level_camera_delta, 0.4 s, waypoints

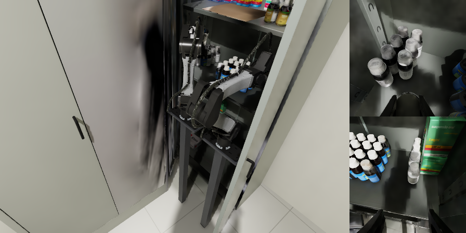R 421 499 807, 55 52 65, 77 0 -64, 56. L 194 535 1261, 41 47 78, 88 0 -47, 29. Camera 696, 0 66 75, 100 0 0

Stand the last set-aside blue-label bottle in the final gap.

R500500500500500500501 L495411467536502481471
